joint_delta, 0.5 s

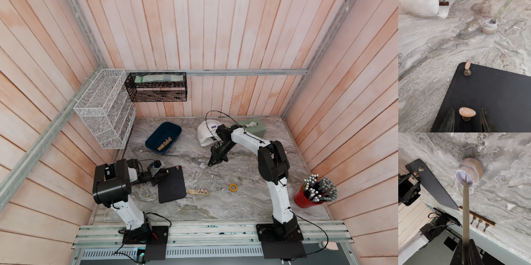R joints 28 128 104 -70 -46 34, 311 -2 91, -39 61 -69, -27 -79 -55, 7. L joints 19 103 33 -2 64 69, 300 247 25, 42 -80 -43, -88 -47 1, 29. Camera -113 62 871, 64 -1 -77, -2 -100 0

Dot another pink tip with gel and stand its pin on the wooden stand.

R500500499501499500493 L492508496520483496501
